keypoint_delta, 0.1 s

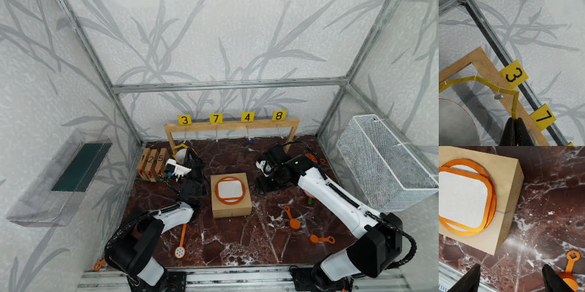R 159 691 354, -29 94 17, 92 22 32, 63. L -141 569 466, -27 -29 92, 54 -83 -10, 5. Camera 869, -2 76 65, 100 3 0

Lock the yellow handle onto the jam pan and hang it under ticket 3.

R500500500496499498504501501 L503495520495507500501498499
